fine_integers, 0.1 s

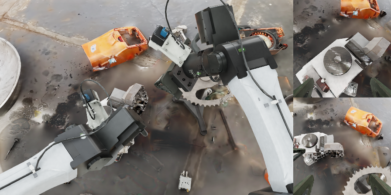R 416 -64 276, 32 56 -76, 89 -46 3, 91. L 313 95 167, 65 16 -74, 41 -89 17, 92. Camera 63 -29 800, 47 3 -88, 5 -100 0
41644,-6362,27564,-22755,-14011,-8633,9057,31254,9469,16703,28381,7195,11194,9177

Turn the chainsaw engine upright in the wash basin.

41647,-5529,29137,-21764,-13915,-8959,9214,32084,10039,15604,27855,8650,12303,9220
